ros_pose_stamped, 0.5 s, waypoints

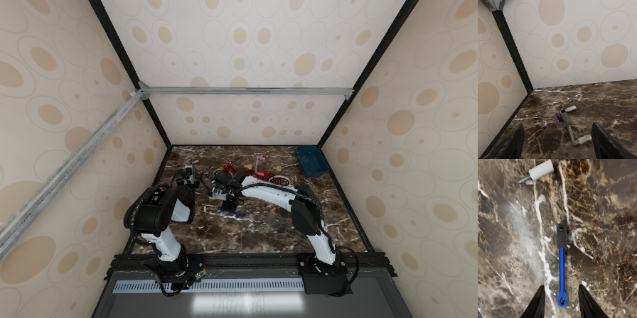R 239 106 77, 1 21 -98, 97 -26 -4, 35. L 399 320 155, 98 21 1, 21 -95 -22, 66. Camera -55 63 793, 65 -1 -76, -1 -100 1
right_pose: {position: {x: 0.2394, y: 0.1055, z: 0.0768}, orientation: {x: -0.789, y: -0.605, z: -0.070, w: 0.079}}
right_gripper: {position: 0.0347}
left_pose: {position: {x: 0.3990, y: 0.3205, z: 0.1552}, orientation: {x: -0.702, y: 0.005, z: -0.695, w: 0.153}}
left_gripper: {position: 0.0662}

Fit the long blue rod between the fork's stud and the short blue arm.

right_pose: {position: {x: 0.2407, y: 0.1078, z: 0.0560}, orientation: {x: -0.793, y: -0.603, z: -0.067, w: 0.059}}
right_gripper: {position: 0.0354}
left_pose: {position: {x: 0.3991, y: 0.3208, z: 0.1478}, orientation: {x: -0.714, y: 0.009, z: -0.683, w: 0.154}}
left_gripper: {position: 0.0668}
